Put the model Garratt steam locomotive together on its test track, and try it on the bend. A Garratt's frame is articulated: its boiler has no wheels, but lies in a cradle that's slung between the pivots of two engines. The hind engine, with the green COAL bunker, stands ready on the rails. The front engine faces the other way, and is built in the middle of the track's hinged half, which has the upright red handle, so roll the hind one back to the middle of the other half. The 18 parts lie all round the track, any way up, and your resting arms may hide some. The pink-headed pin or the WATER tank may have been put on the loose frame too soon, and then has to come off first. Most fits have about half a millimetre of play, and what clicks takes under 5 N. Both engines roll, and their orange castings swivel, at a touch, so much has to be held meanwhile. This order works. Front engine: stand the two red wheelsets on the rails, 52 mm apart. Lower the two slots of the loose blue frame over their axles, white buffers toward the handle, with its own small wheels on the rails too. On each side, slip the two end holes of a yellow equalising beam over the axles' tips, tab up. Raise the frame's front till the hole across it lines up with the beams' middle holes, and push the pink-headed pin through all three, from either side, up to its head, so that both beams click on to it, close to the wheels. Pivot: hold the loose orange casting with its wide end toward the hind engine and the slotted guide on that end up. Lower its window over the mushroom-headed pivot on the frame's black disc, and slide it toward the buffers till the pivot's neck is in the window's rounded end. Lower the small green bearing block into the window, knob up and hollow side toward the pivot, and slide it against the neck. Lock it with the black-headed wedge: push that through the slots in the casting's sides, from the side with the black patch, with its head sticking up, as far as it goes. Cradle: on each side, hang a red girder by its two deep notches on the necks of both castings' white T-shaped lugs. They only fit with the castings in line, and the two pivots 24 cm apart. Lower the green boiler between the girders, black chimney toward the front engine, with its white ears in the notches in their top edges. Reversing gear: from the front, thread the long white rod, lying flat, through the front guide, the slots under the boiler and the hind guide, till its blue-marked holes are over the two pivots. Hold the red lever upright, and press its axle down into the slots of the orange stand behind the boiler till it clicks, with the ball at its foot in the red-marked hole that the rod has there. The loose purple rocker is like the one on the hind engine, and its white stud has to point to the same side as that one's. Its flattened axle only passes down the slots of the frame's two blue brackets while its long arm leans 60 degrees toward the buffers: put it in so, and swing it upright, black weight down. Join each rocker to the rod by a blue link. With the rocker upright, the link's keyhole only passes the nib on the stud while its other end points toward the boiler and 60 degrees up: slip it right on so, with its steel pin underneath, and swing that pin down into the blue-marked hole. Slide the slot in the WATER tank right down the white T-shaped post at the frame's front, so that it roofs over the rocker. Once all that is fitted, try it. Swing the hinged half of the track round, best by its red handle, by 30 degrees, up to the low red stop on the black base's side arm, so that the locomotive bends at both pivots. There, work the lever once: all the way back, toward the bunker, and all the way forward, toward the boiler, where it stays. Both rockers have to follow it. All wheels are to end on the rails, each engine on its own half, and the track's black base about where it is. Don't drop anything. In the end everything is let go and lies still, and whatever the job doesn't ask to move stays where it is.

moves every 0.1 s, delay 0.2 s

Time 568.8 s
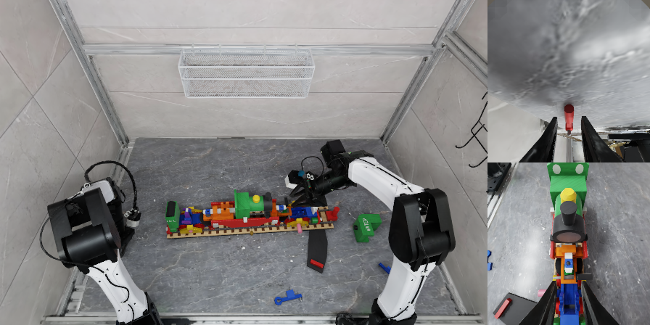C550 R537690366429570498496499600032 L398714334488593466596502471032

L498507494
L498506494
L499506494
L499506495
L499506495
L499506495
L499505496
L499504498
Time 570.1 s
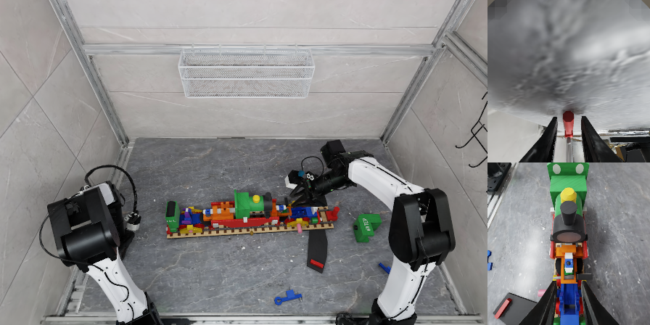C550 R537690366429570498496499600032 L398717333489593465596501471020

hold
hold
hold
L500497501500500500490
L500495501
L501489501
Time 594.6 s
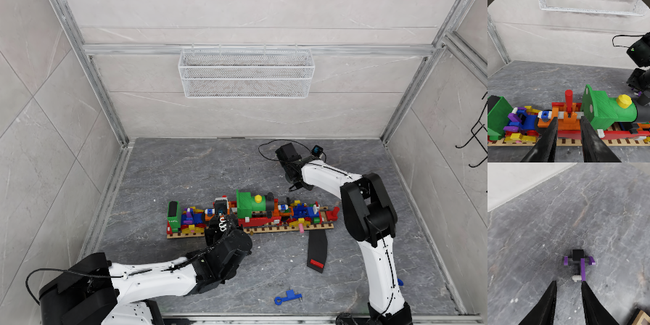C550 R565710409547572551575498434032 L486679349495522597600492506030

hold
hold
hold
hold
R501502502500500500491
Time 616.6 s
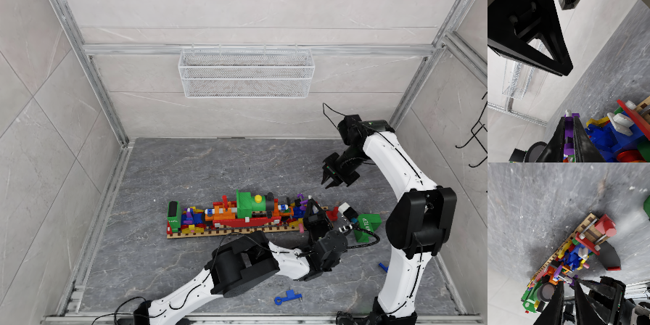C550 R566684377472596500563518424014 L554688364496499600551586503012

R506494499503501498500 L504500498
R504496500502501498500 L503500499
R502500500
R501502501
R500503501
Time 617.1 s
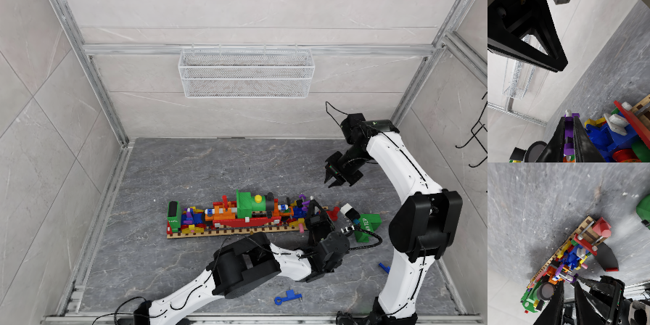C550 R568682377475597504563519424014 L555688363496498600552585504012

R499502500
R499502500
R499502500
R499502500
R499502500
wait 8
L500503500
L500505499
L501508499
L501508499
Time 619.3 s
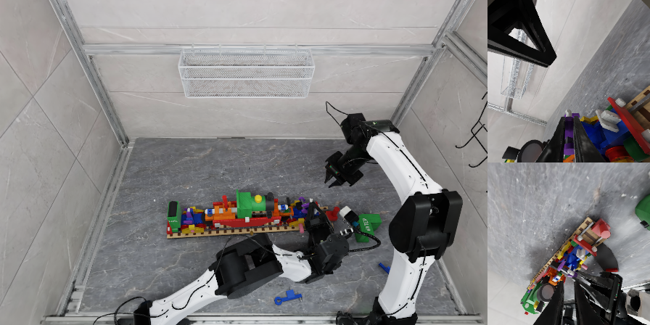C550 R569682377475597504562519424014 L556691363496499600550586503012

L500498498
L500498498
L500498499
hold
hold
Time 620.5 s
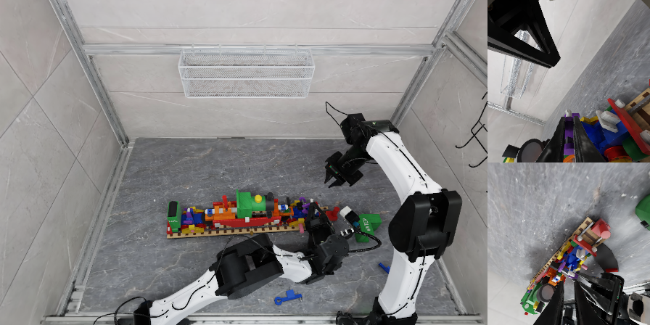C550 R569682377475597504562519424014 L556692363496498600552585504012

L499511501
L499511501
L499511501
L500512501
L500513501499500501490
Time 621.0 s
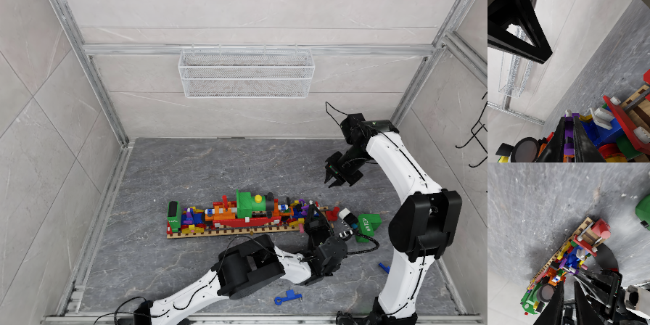C550 R569682377475597504562519424014 L556695363496498600552585504012

L500512501
L500510501
L500508501
L500507501
L500506501
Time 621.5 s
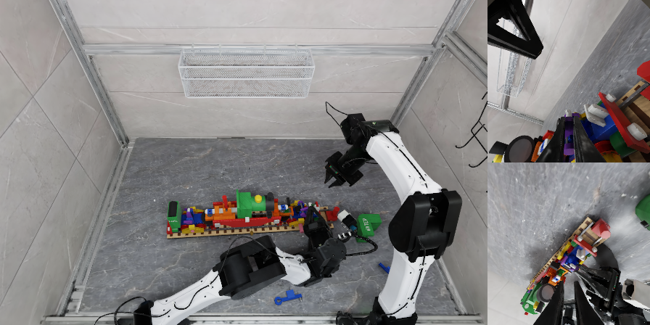C550 R569682377475597504562519424014 L555697363495499600552585504012

L500506501
L500504501
L500502501
hold
hold
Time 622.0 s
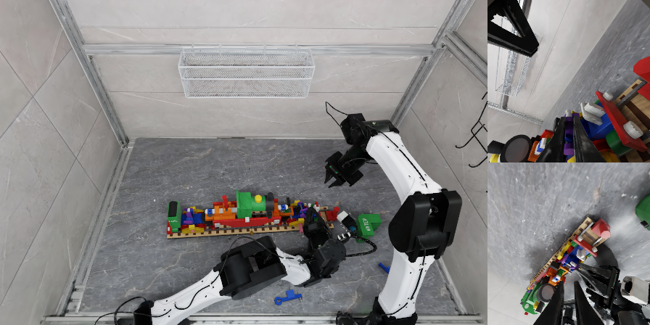C550 R569682377475597504562519424014 L555698363496499600552585503012

hold
L499499501501500495490
L497497502501500489490
L495496502501500482490
L494495501501500477490
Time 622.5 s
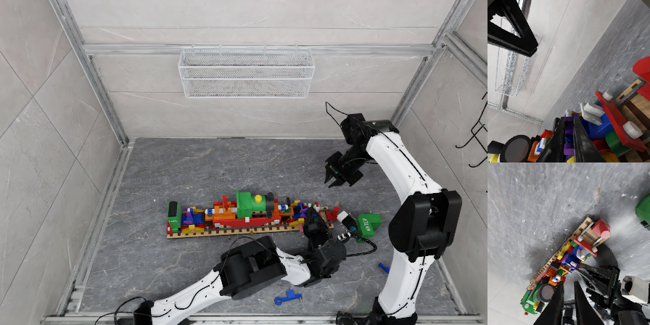C550 R569682377475597504562519424014 L555698363495499600554584504012

L493495500501501475490
L493495500501501475490
L491495500501501475490
L491495500501501475490
L490496500501502474490
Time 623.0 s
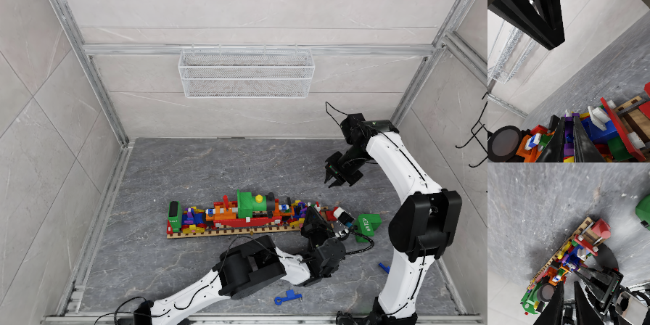C550 R568682377475597504562519424014 L554697363494497600576564506012

L490496500501501474490
L489496499501501474490
L489497499501501474490
L489497499501501474490
L489497500500501475490
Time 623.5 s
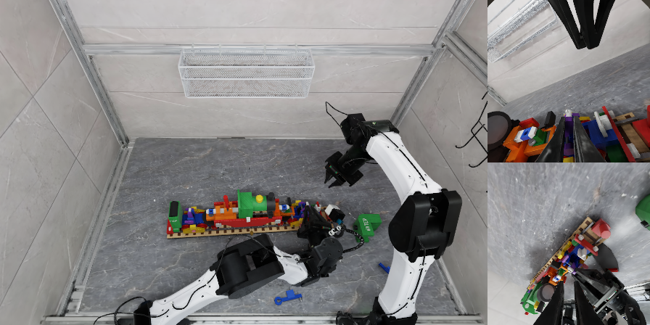C550 R568682377475597504562519424014 L552696363494497600593536507012

L489498500500501477490
L490499500500501479490
L492499499500501487490
L494499499500501493490
L495499500
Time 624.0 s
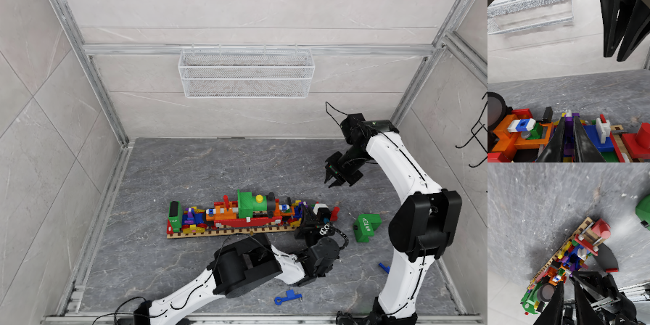C550 R568682377475597504562519424014 L550696362493497600599507507012

L495499500
L495499500
L496499499
L496499499
L497499500
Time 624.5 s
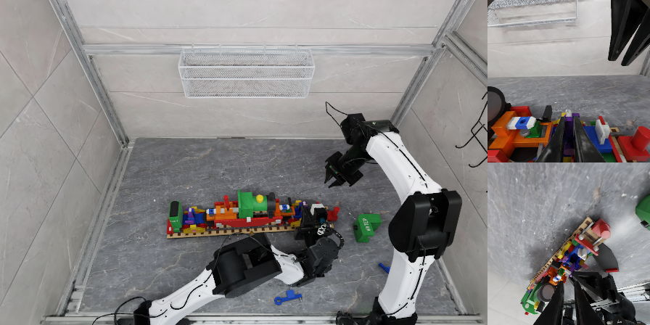C550 R568682377475597504562519424014 L550696362494497600600503506012

L497499500
L498499500
hold
hold
hold
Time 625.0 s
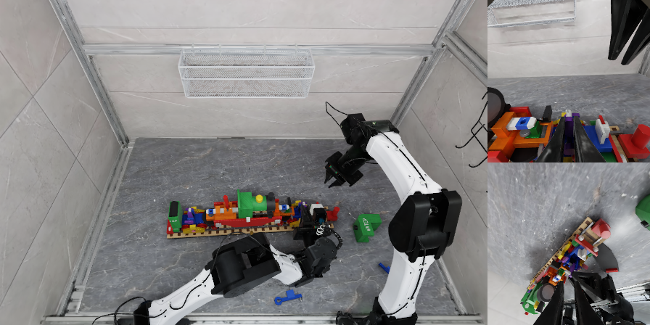C550 R568682377475597504562519424014 L550696362495497600600504505012

hold
L499499500500499501519
L499499500500499501519
L499499500500500500516
L501497500
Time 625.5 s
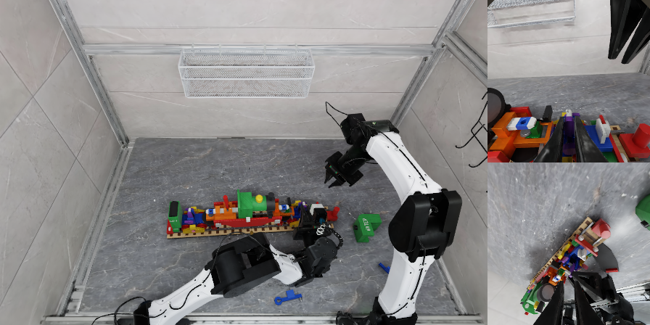C550 R568682377475597504562519424014 L549697362494497600600507506029

L502496500501501497500
L502495501501501497500
L502495501501501497500
L502495500501501497500
L502495501501500497500
L502496500
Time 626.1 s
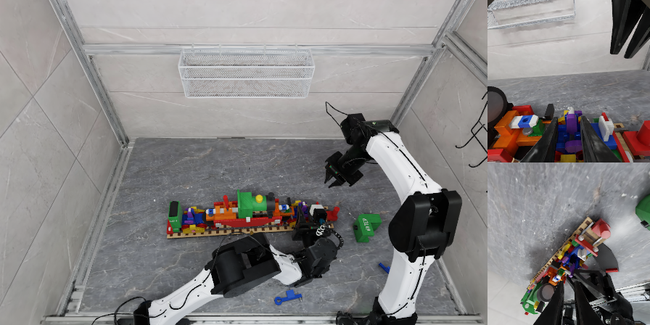C550 R568682377475597504562519424014 L549697362494498600600507506030

L501496500
L501497501
L502497500
L502498500
L502498500
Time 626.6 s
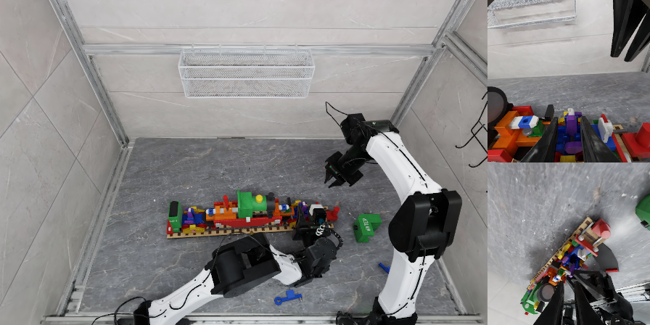C550 R568682377475597504562519424014 L549697362494497600600506506030

hold
hold
hold
hold
R505503494501500499526 L501501496
R509506488501500498526 L502501491500501500500
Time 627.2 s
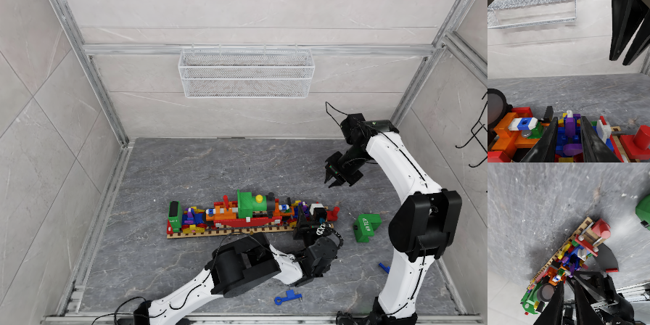C550 R568682377475597504562519424014 L549696362494497600600505506030

R517508478503501495514 L501501487
R524500475507501493500 L500501483
R529495473510501492500 L500502479
R531496475512501491500 L499503478
R532502475511501490500 L497502479
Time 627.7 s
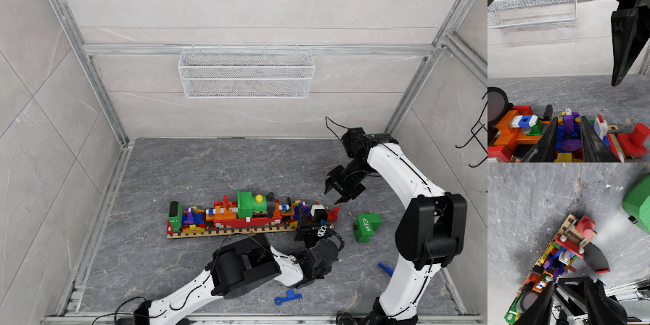C550 R573690366479598499562513423039 L550696359495496600600503506030

R523501485509500491500 L496501486
R524501487508500491500 L495501488
R525502485509500490500 L495501490
R531507474508501489500 L495502489
R525501482507500491500 L496502490
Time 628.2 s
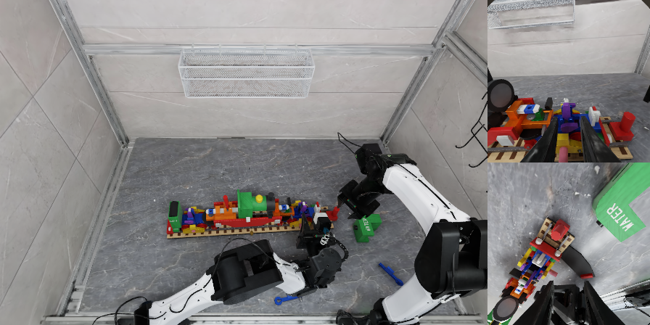C550 R582694356486599505562513423039 L551696355494496600600503506030

R525500485508500491500 L496502490
R526503484508500490500 L496502490
R524505481506500491500 L496502491
R527504479507500490500 L496502492
R528504480508500489500 L496502494
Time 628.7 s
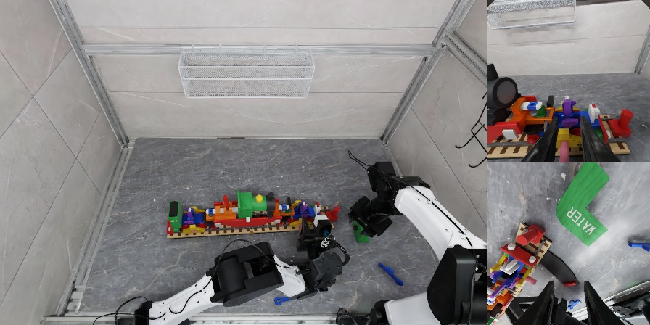C550 R590698344493599508562510422039 L551696353494496600600503506030

R532508474507500488500 L496502495
R525503483506500490500 L496502495
R525503484506500490500 L496503495
R527505482506499489500 L497502496
R530509475505500489500 L499501497
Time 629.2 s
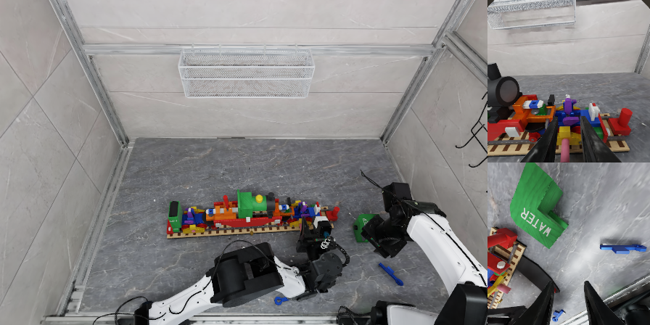C550 R598702335501599513562510422039 L550696352494496600600504506030

R525505481504500490500
R522502486504499490500
R520502489504498491500
R520503488504499491500
R518502490503499492500
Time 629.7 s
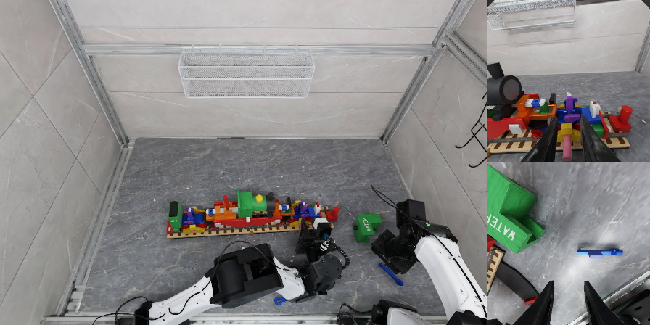C550 R606706326507598516561508421039 L550696351494497600600504506030

R515500494503499492500
R513499496503499493500
R513499496503499493500
R513499495503500494500
R513499495502500494500
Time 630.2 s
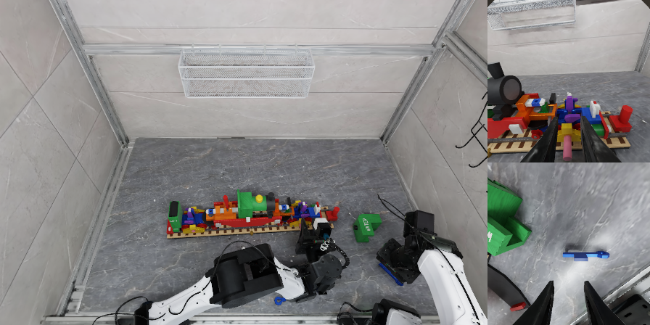C550 R609708322511598518562507421039 L550696351494497600600505506030

R512499496502500494500
R511499497502499494500
R509498499502499494500
R508497501502500495500
R508496502502500495500
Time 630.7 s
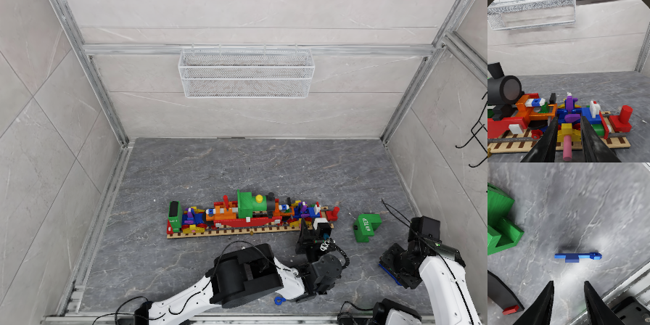C550 R611709319513597518562507422039 L550696351494497600600505506030

R508496502502500495500
R508496502502500495500
R507497502502501496500
R504498501
R502499501
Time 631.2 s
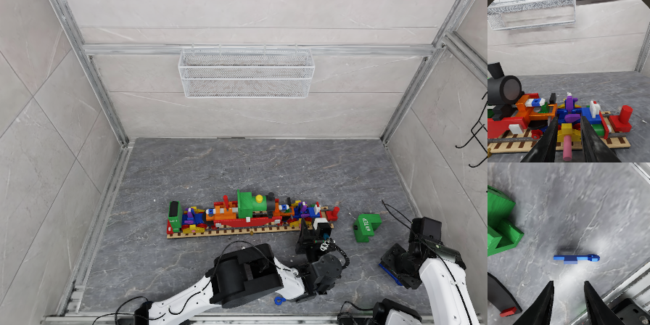C550 R612708320516597520562506422039 L550696351494497600600505506030

R501500500
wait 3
R501502503
R503503506502500499500
R505511507
R506516508
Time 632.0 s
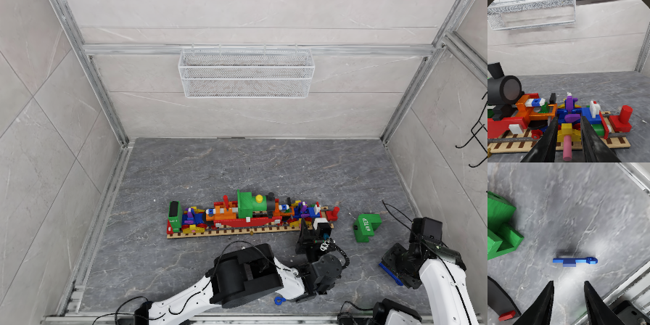C550 R613708321518596521562506422039 L550696351494497600600505506030

R505514506
R504512508
R504510508
R503509508
R503508506
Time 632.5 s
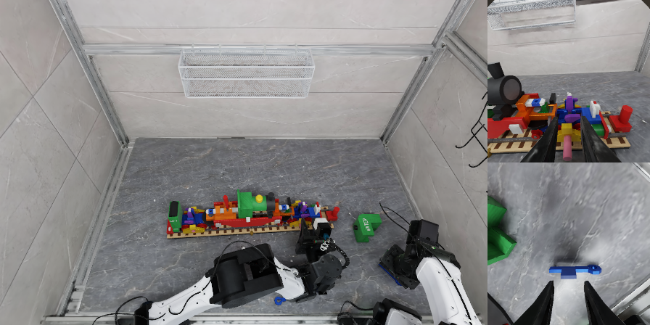C550 R615714322518596521562505421039 L550696351494497600600505506030

R503508505
R502508504
R501507504500499500500
R500505502499499501500
R499504500
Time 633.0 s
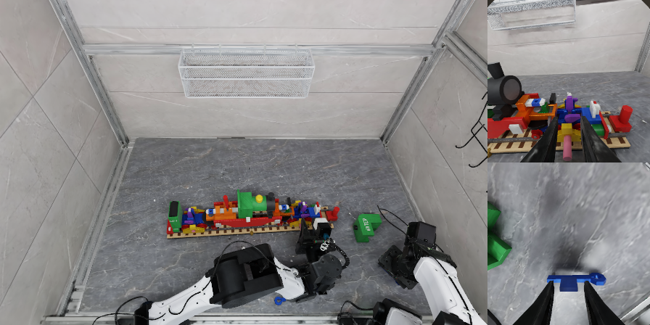C550 R616717323518596521561505421039 L550696351494497600600505506030

R499503500
R499502500
hold
hold
R499501500499500501477
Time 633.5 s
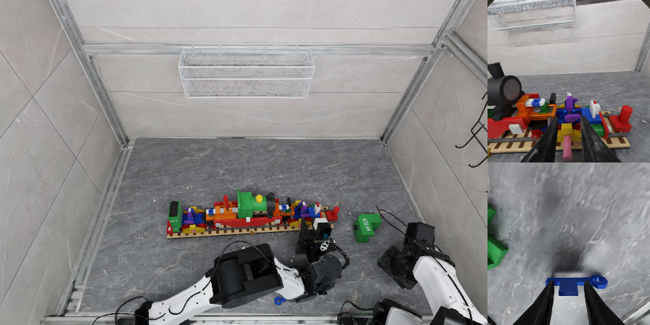C550 R616718323518596520561505421039 L550696351494497600600505506030

R499501500499500501477
R499501500499500501487
R499500500499500501495
R499500500499500501495
R499500500499500501495
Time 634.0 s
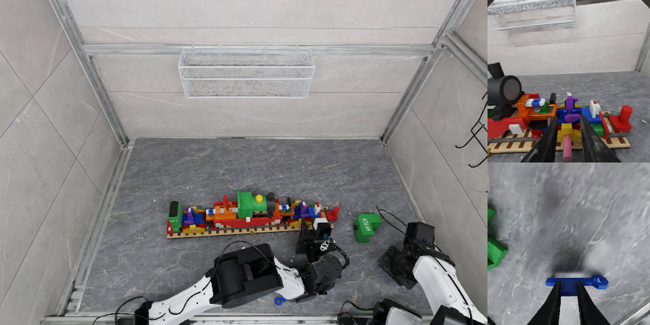C550 R616718323518596520561505421021 L550696351494497600600505506030

R499500500500500501505
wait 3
R499498499499500501490
R499496500
R499490499
R499484500
R496474506501498502490
R495466514504497503490
R487460528508493507490
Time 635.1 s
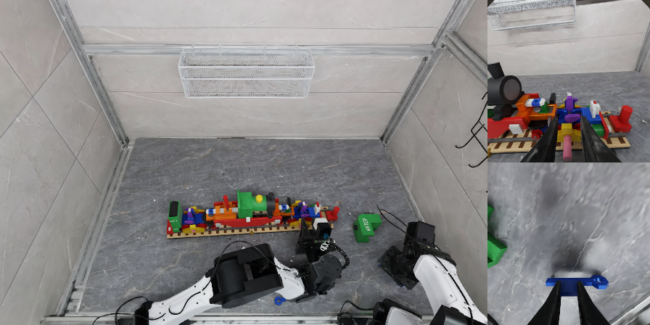C550 R615716322517597518561504421021 L550696351494497600600505506030

R478458538510489511490
R472464541510487513490
R470470539510487514490
R471475536510488514490
R470476536510488515490
